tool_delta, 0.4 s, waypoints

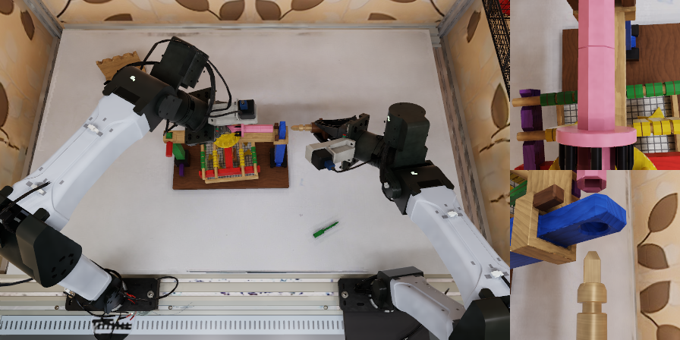R 135 660 320, -71 42 56, 0 -80 60, 22. L -62 653 320, 50 85 15, 1 16 -99, 16. Camera 856, 0 94 33, 100 0 0

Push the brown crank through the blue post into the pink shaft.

R503499500499501497478 L501500500499499500484
